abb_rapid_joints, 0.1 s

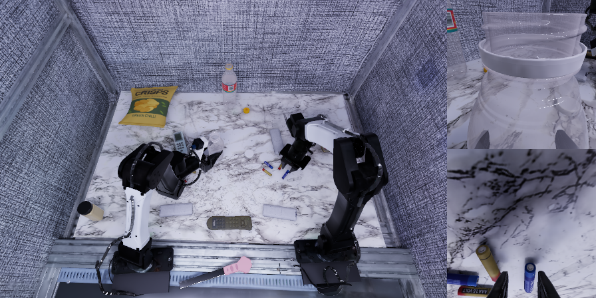R joints 8 110 69 -56 -10 50, 305 -235 25, -12 15 -98, -68 -74 -3, 26. L joints -22 130 38 87 31 3, 391 51 64, 59 -80 -8, -81 -59 -1, 53. Camera -100 20 882, 51 0 -86, -5 -100 -3
T_ROB_R: MoveAbsJ [8.0,109.6,69.4,-55.7,-10.1,49.8], vmax, fine, tool0;
T_ROB_R: g_MoveTo 25.7;
T_ROB_L: MoveAbsJ [-22.4,129.9,38.1,87.1,31.3,3.3], vmax, fine, tool0;
T_ROB_L: g_MoveTo 53.2;

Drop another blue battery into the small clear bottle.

T_ROB_R: MoveAbsJ [8.1,110.7,68.4,-55.5,-10.0,49.3], vmax, fine, tool0;
T_ROB_R: g_MoveTo 25.4;
T_ROB_L: MoveAbsJ [-22.4,129.8,38.1,86.9,31.3,3.4], vmax, fine, tool0;
T_ROB_L: g_MoveTo 43.2;
